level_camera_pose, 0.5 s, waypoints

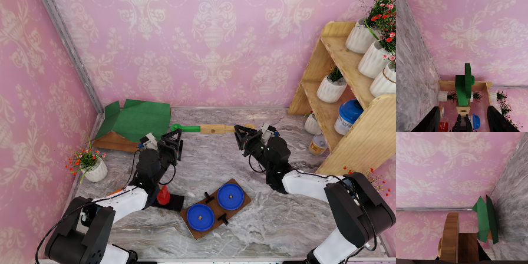R 143 671 547, -55 3 83, 1 100 -2, 17. L -69 672 513, 44 3 90, -1 -100 3, 58. Camera 891, 0 78 62, 100 0 0
R536668387445503583501600498017 L483668378544503590499400503058

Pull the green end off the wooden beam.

R535666387445501584500600499011 L485666377550501586500400501058
